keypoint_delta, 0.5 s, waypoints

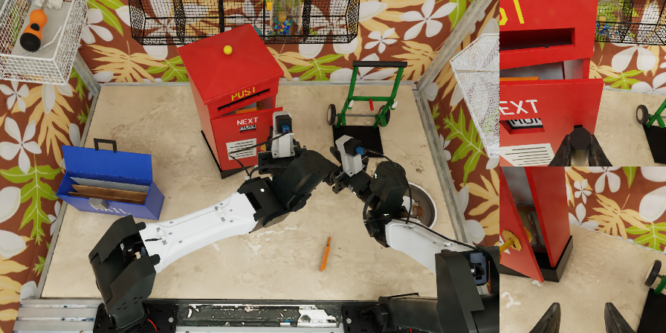R 190 705 387, -56 22 80, 82 0 57, 40. L 49 597 385, -11 22 97, 99 0 11, 16. Camera 855, -1 89 45, 100 2 0

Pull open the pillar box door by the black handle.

R500500500496500498504500503 L396502435639497448659496488
